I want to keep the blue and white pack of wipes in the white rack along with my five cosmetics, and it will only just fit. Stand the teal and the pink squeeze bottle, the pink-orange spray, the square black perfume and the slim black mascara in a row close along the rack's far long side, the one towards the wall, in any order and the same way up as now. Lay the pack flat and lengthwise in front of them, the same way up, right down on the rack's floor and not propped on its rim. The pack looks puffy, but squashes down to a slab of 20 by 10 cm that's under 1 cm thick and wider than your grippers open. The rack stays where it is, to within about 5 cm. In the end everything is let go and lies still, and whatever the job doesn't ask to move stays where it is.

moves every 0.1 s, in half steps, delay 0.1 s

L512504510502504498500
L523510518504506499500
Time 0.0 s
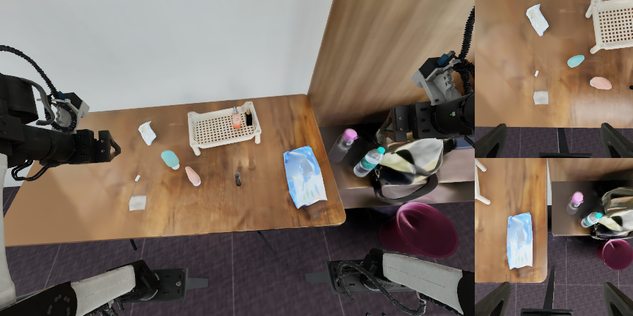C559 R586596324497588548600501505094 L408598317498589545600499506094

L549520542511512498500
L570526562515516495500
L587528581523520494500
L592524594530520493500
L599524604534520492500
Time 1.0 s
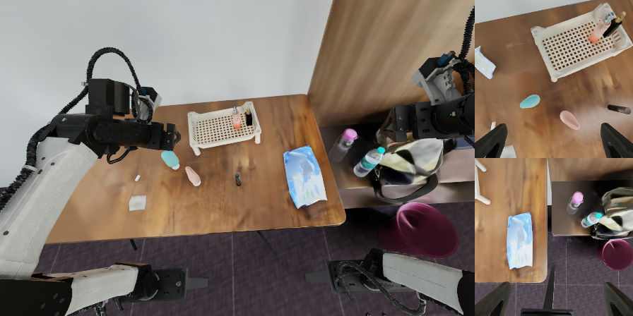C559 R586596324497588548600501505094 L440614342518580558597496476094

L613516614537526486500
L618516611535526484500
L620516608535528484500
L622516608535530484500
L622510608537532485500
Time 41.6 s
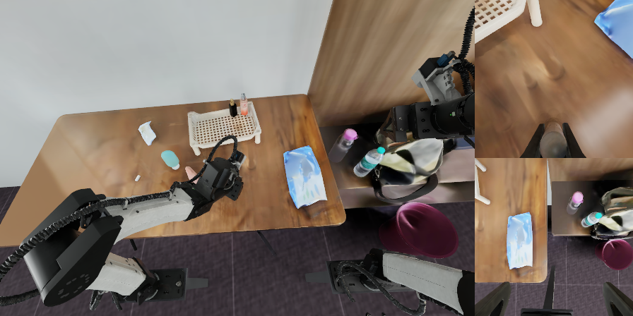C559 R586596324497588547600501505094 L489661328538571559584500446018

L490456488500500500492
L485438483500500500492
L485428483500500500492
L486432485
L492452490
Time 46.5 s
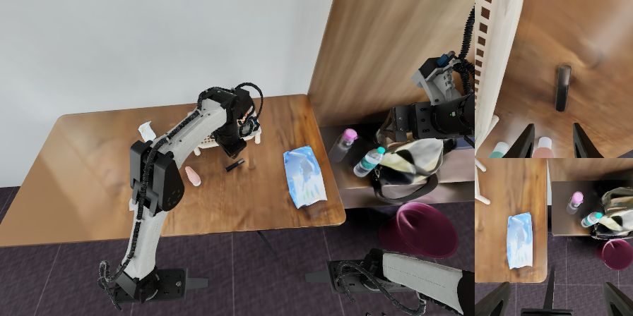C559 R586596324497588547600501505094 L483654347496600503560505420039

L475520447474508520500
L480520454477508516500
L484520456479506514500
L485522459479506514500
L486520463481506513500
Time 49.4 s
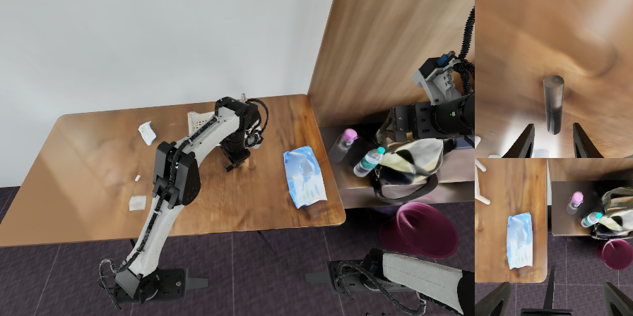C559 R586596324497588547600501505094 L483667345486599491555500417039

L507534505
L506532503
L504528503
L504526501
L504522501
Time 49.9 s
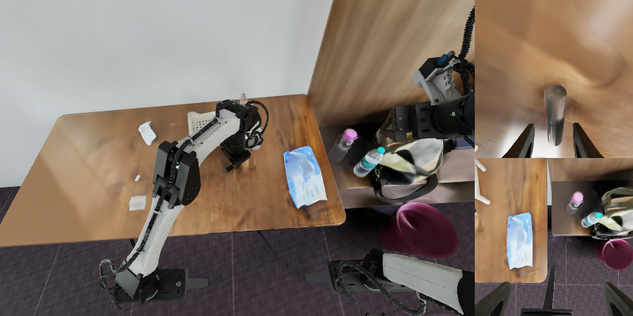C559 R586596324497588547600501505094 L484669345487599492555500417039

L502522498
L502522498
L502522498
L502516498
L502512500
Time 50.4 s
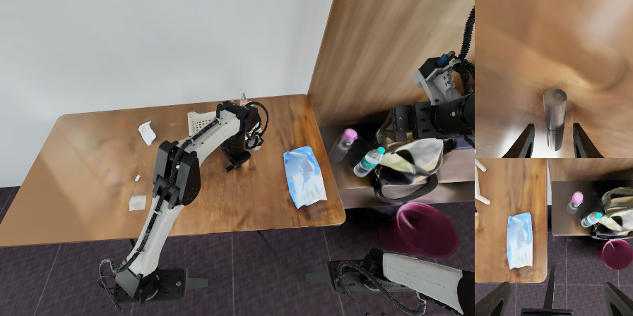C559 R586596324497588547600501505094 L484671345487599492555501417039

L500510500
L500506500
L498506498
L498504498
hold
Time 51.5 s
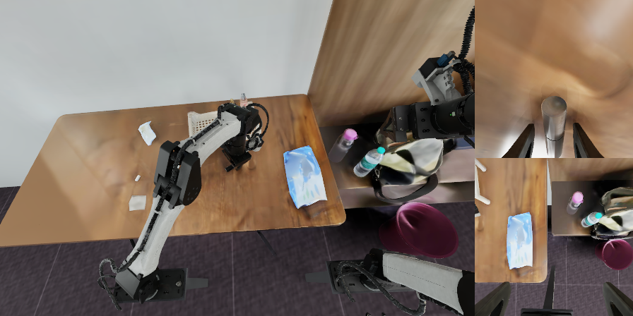C559 R586596324497588547600501505094 L484672345487599492555500417037

L496510497496500501485
L498508500498500502489
L498508500498500502492
L496508501
L496508501498500502487
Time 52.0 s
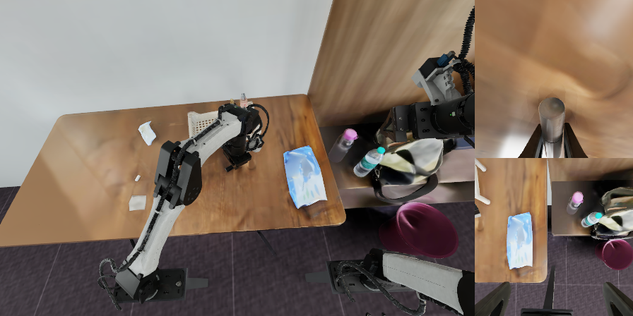C559 R586596324497588547600501505094 L484673345487599491555500416020

L496508501498498502487
L496508501498498502488
L496508501498498502492
L496508501500498500492
L498508502500500500492
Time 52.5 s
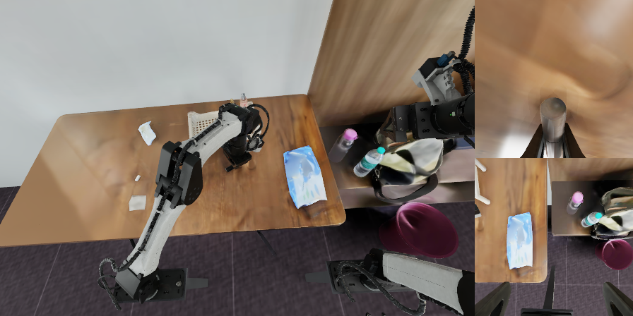C559 R586596324497588547600501505094 L484673345486599490555500416018

L496500497
L497490495
L495474493
L492458488
L489434484
L488410479
L488410479
L490412486
L496416497507500495490
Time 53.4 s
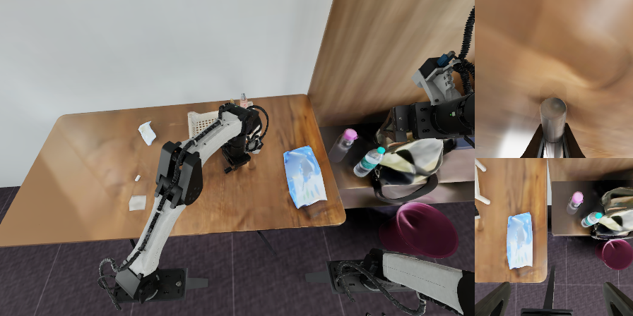C559 R586596324497588547600501505094 L483672342484598487555498416018

L500420500509500494490
L502422502509500494490
L502422502509500494490
L503426505509500494490
L503436505509500494490
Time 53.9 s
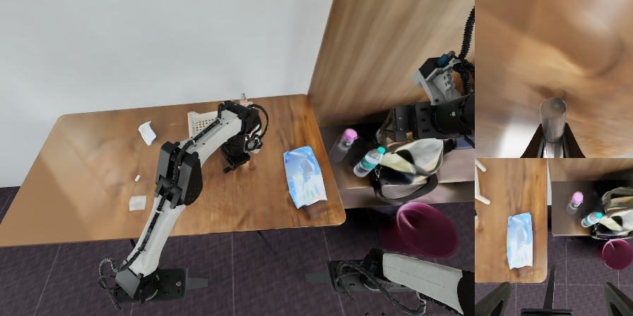C559 R586596324497588547600501505094 L482668342483598486555498416018

L502456502507500495490
L500480500
hold
L500512500
L500514500
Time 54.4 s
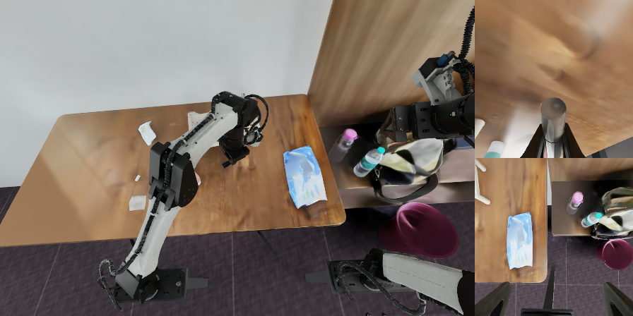C559 R586596324497588547600501505094 L483660342486599491555500416018

L500512500
L500512500
L500512500
L500512500
L502512500
L500512500
L500512500
L494500489
L488490479
L471460456
L465416445507500495490
L462376444516500489490
L465364449523498486490
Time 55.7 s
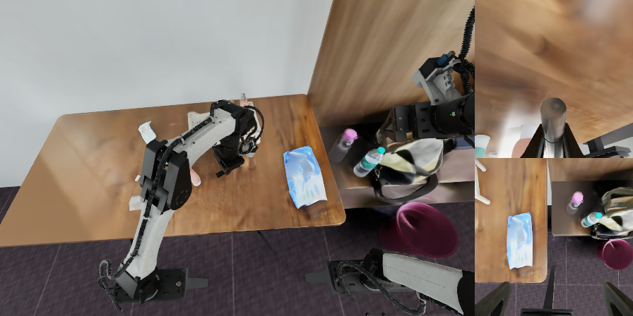C559 R586596324497588547600501505094 L476660332481596482555496417018

L475400481531494487490
L486444512535490488490
L504488566547484486490
L519512605560476485490
L528508633571470479490
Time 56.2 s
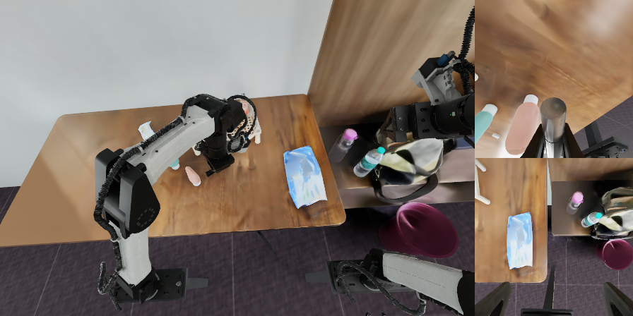C559 R586596324497588547600501505094 L472647329486599497556505417018

L534494649578468474490
L533476654583464471490
L531460654585464467490
L527446649586462465490
L526430647586462461490
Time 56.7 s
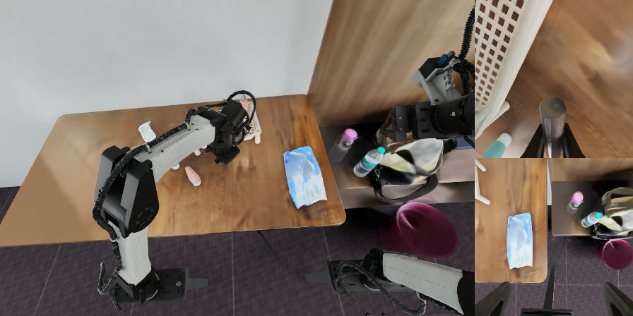C559 R586596324497588547600501505094 L476655348493596529568526432018

L522410644587460459490
L517396639588460455490
L511384630588460453490
L504376621588460451490
L498364609587460449490
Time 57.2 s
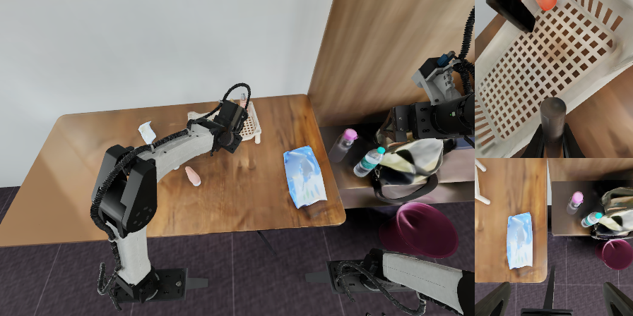C559 R586596324497588547600501505094 L479653367498580560583535457018

L494352601587460447490
L486342589588460443490
L481334580588460441490
L476330567588462441490
L469328557586462441490
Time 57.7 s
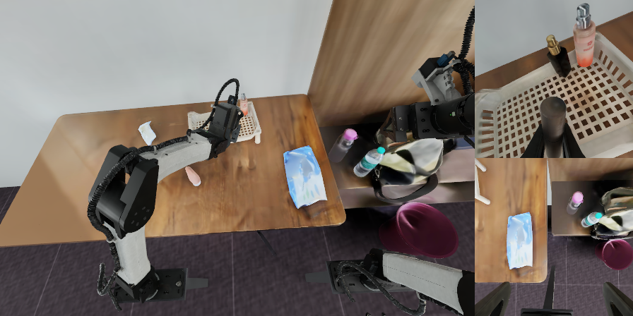C559 R586596324497588547600501505094 L478645379498555584595527485018

L468350551577468445490
L469370547570474450490
L473410546556480460490
L478452545542486469490
L484494544531490477490
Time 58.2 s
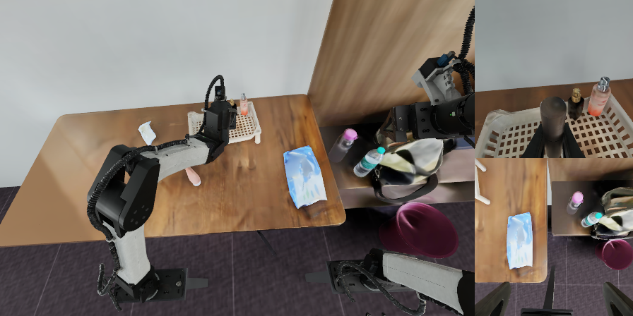C559 R586596324497588547600501505094 L474633386494529596599510504018

L488522545522492482490
L490518545521494484490
L493502548524496482490
L498472546528496481490
L500456543530498479490
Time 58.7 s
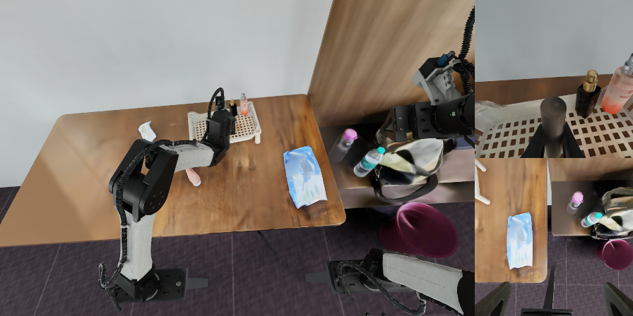C559 R586596324497588547600501505094 L472648391491530595599510507018

L504444533530498481490
L505440527528500481490
L504440525526500482490
L504442525524500482490
L504444523523500484490
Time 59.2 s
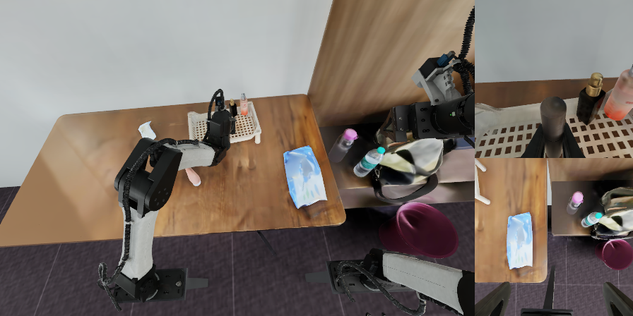C559 R586596324497588547600501505094 L472649393490528596599508508018

L502444523523500484490
L503452519521500486490
L504464513516500489490
L504476509512500492490
L506486503507502495490
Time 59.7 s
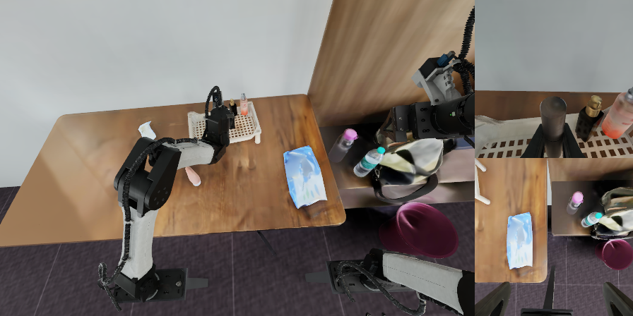C559 R586596324497588547600501505094 L472643395491521597600502509018

L502496500
hold
hold
L498506498
L498506498
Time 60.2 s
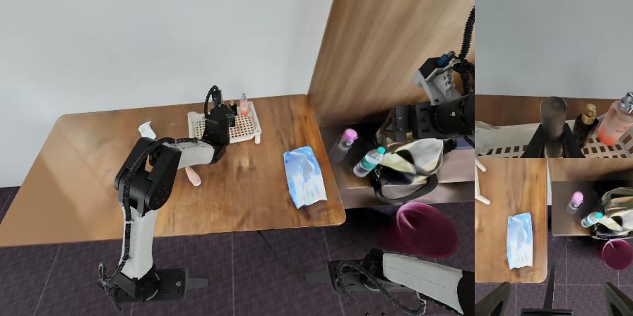C559 R586596324497588547600501505094 L472641396492518598600500508018

L498506498
L498508498
L498506498
L498506498
L498506498
L498512502
L497516504
L498528512
L499538518
L500536524
L503522527
L505502527509500498490
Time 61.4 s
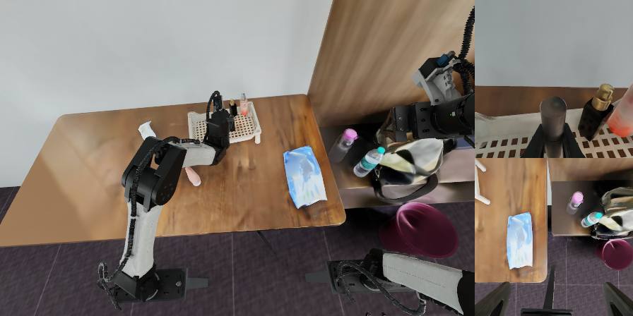C559 R586596324497588547600501505094 L471651397491522597600502509018

L505490525511500496490
L506488523511500496490
L504492521509500498490
L503494519509500498490
L503494517507500497490
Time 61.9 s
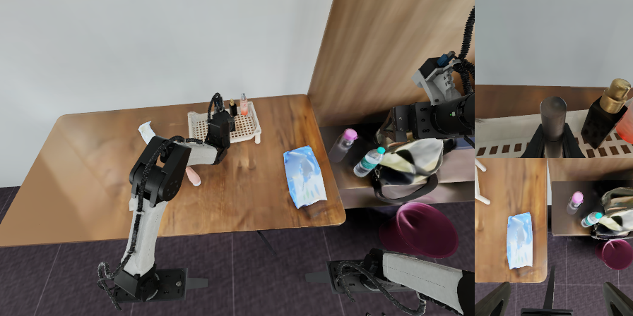C559 R586596324497588547600501505094 L471654400491521597600501509018

L503498515
L503502515
L504504513
L502504509
L503504507
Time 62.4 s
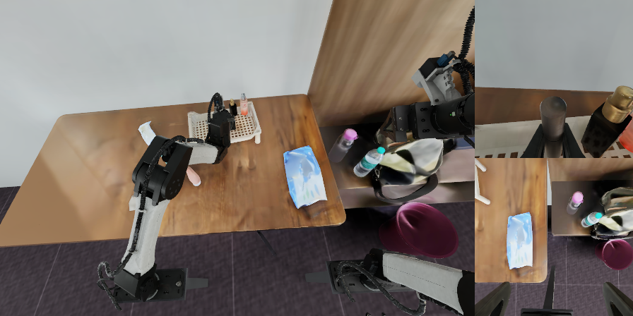C559 R586596324497588547600501505094 L471654402491519598600500509018

L503504505
L503504505
L503504505
L501504504
L502504502
L500504500
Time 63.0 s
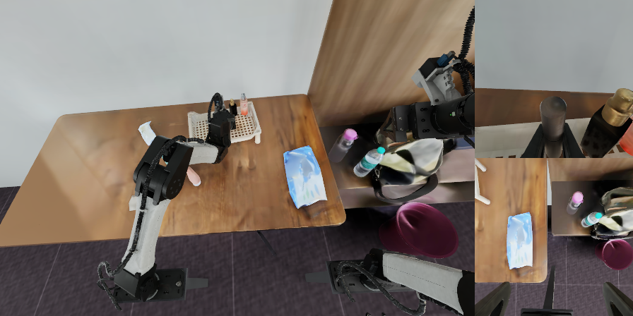C559 R586596324497588547600501505094 L471654403491518598600499509018

L500504500
L500504500
L500504500
L500504500
L500504500
L500504500
L500504500
L500504500
L500504498498500502518
L500504498500500502518
L500504498500500502514
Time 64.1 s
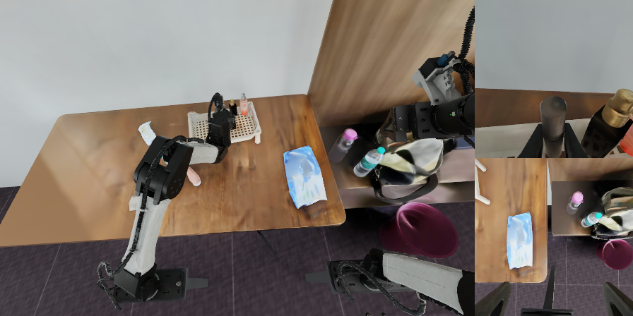C559 R586596324497588547600501505094 L472655403491518598600499509028

L500496500
L500488500
L500488500
L500488500
L500488500
L498476500
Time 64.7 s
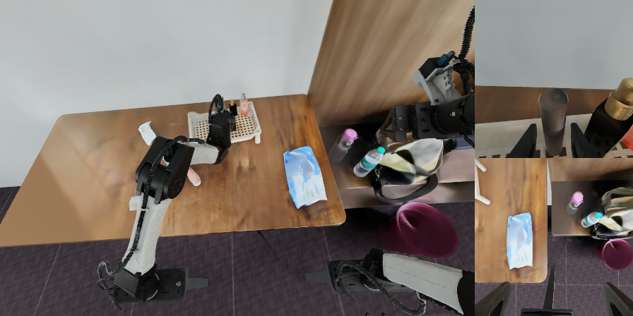C559 R586596324497588547600501505094 L471657403491519598600500509035

L498464498
L497436495
L496408491
L490376476
L483354462507500497500
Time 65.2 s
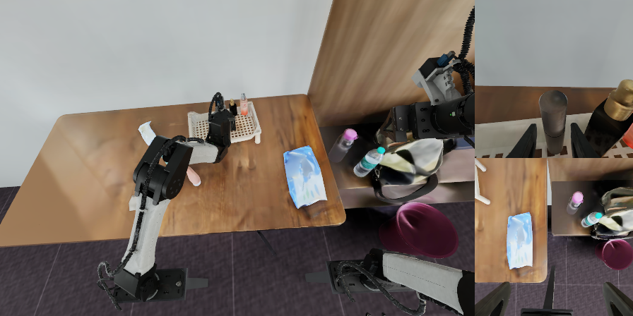C559 R586596324497588547600501505094 L471654403491521597600502509035

L473360438505502497500
L466378419500504498500
L460412399489512502500
L459434389483522505500
L461458379472534509500
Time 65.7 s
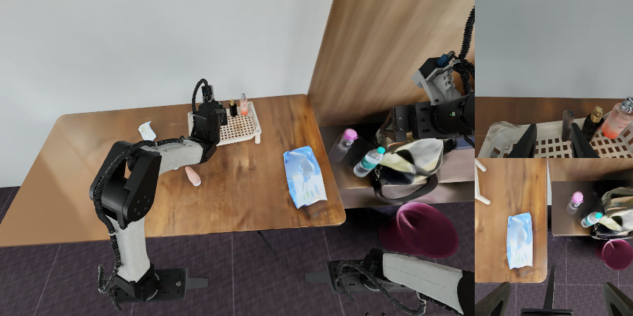C559 R586596324497588547600501505094 L466632389494522597600502506035

L467474372465544512500
L474494365459554515500
L481512358452558516500
L484536355448560517500
L487554349446562517500
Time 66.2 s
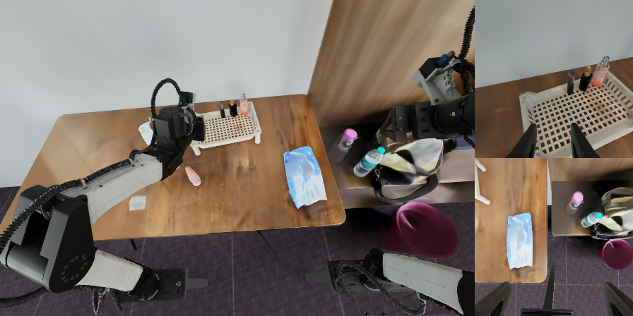C559 R586596324497588547600501505094 L456626366515541590598508481035

L488572345446562517500
L487580341444564516500
L489578348449560513500
L492570354451558511500
L499556376462548507540
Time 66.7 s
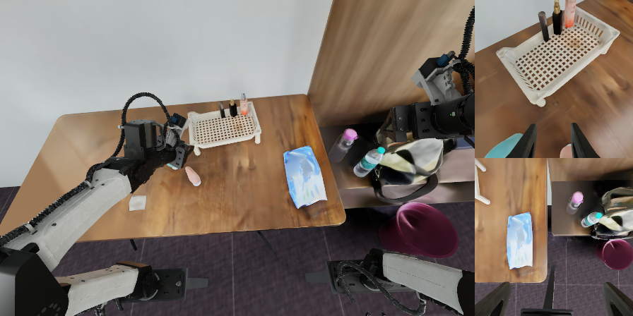C559 R586596324497588547600501505094 L449635343534567566586507449035

L503542397469538504540
L508526426480526500524
L509512449488518500500
L509506463492512497500
L507502471494508497500
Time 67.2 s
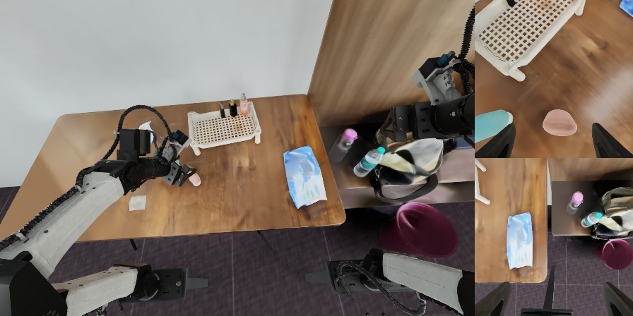C559 R586596324497588547600501505094 L448641331541577549575502434077

L507500475497504495500
L506498477497504495500
L504498480
L502500488
L501504492
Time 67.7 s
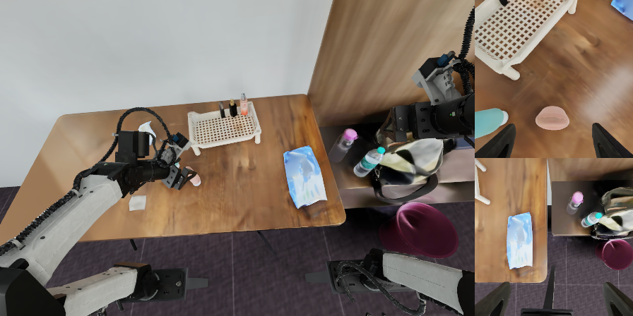C559 R586596324497588547600501505094 L449641329543577547574500432077

L501504496
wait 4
L501508508
L499518514
L501540518
L500562522
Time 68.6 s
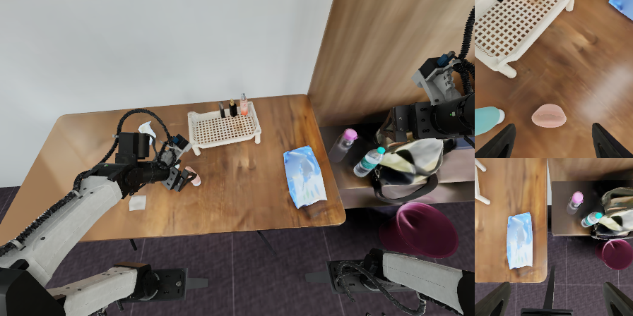C559 R586596324497588547600501505094 L449642328544577546573499432077

L500578522
L500578522
L501562527508500499500
L501550529510500500500
L501532529512500500500
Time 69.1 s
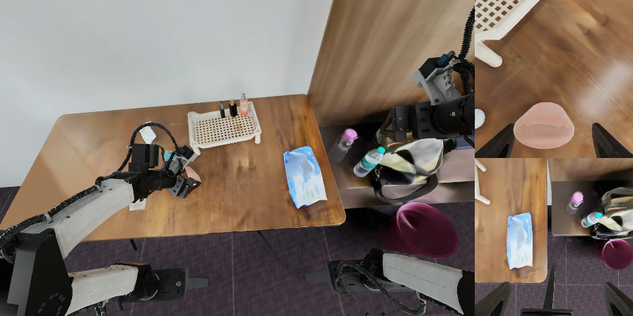C559 R586596324497588547600501505094 L449657327544579543573496432077

L502522525510500500500
L500512522508500499492
L500508520506500499492
L499510514504500501484
L500510512504500501484
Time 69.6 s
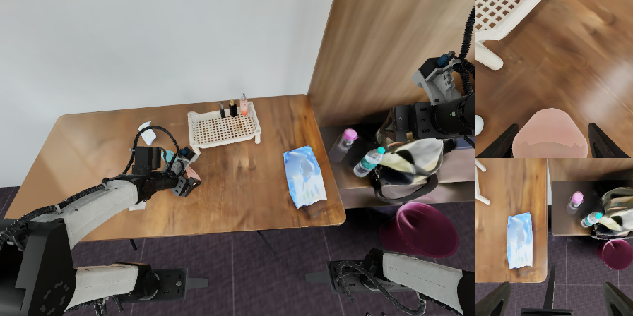C559 R586596324497588547600501505094 L449659329544578545573498432067

L500510510502500500484
L500512510502500500484
L501510508502500500484
L499506504502500500484
L498494502500500502484
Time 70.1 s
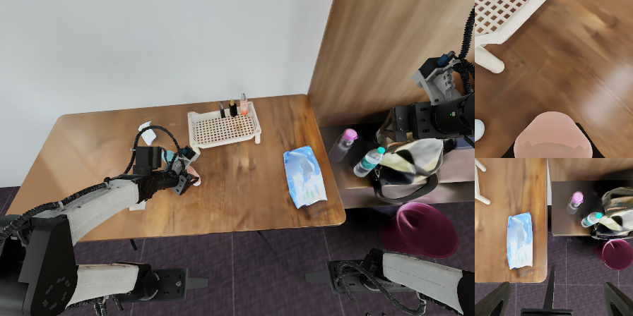C559 R586596324497588547600501505094 L449660330544577546573499432039

L498480500500500502484
L498460498500500502492
L497442495500500502492
L497430495500500502492
L498424500
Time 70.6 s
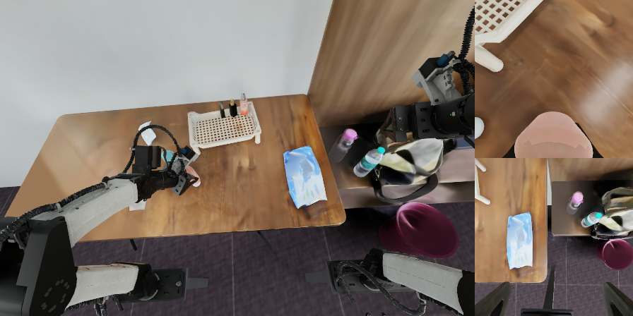C559 R586596324497588547600501505094 L449658329544577545573498432038

L498440502
L498458498
L498470498
L498470500
L499466504
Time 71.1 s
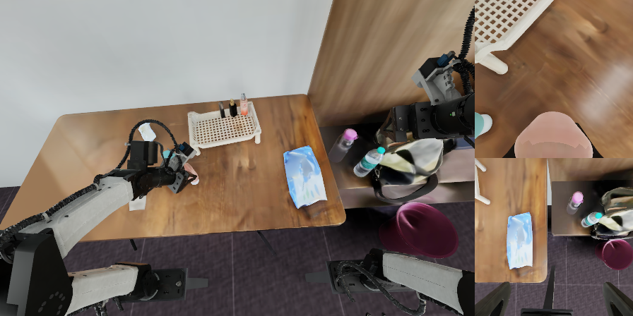C559 R586596324497588547600501505094 L449654329544578544573498431038

L499466506
L499468508
L499478506
L498494500
L498502498
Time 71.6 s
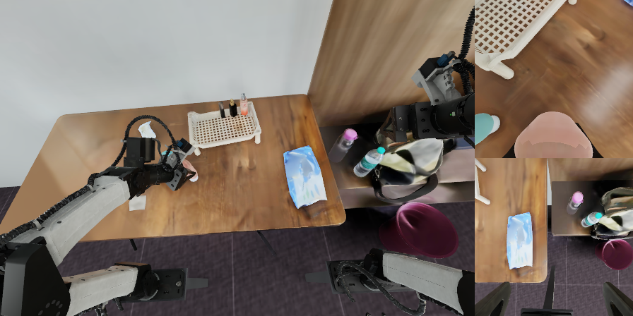C559 R586596324497588547600501505094 L449649330544577546573499431038

L498504500
hold
hold
hold
L504490511
L508478522500498500490
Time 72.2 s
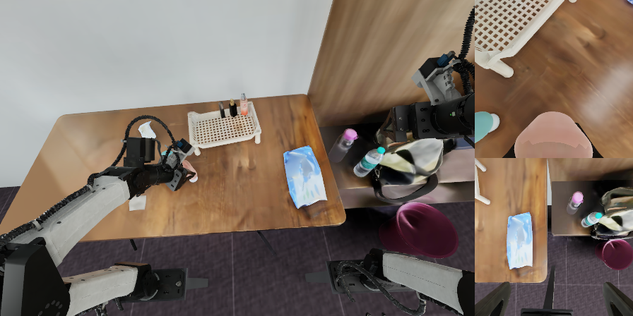C559 R586596324497588547600501505094 L449649329544577546573499432038

L515456552500494500490
L518446577498492500490
L529464599494488499490
L533486606490488498490
L537512610486486497490
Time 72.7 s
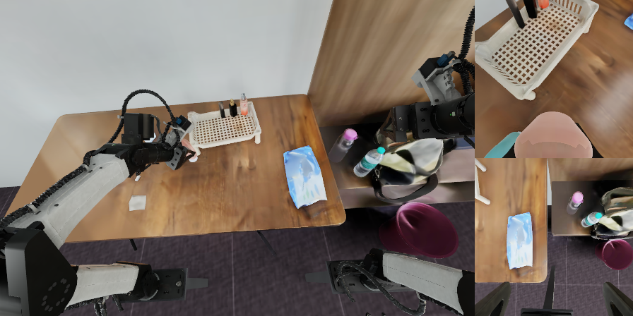C559 R586596324497588547600501505094 L451637345542574552575504434038

L537522617486484497490
L538524623488484498490
L540522625490484498490
L538522625490484498490
L538526625490484498490
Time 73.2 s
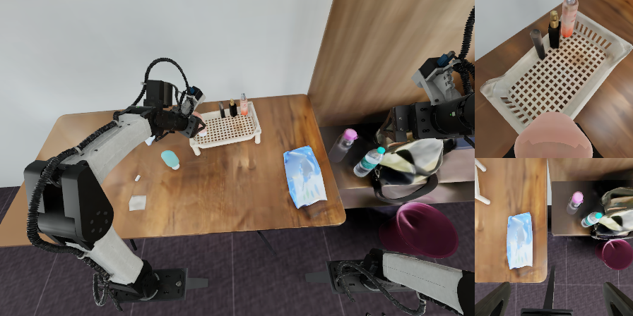C559 R586596324497588547600501505094 L458635372539575554580503440038

L534544612490486498490
L529564599488488500490
L516584568486490501490
L505590548486492501490
L502584523486494499490
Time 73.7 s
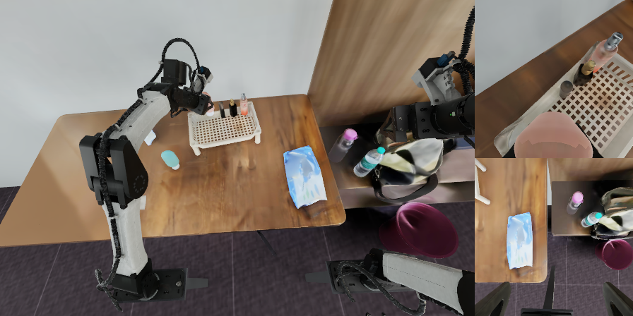C559 R586596324497588547600501505094 L462638395535574557583503445038

L503568517488496500490
L503554515492496499490
L505548517494496499490
L504550513494498499490
L503552515494498499490
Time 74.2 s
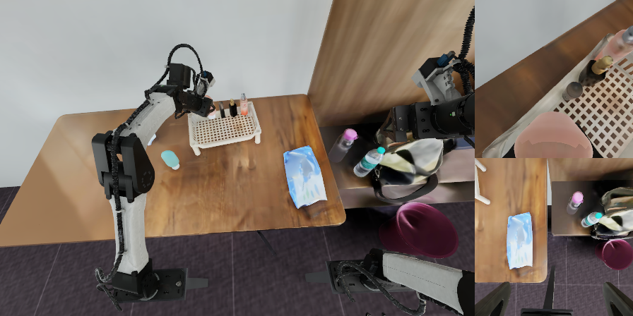C559 R586596324497588547600501505094 L462644397535576555584501445038

L504554513494498499490
L503550515494498499490
L502546513
L502542513
L502542509
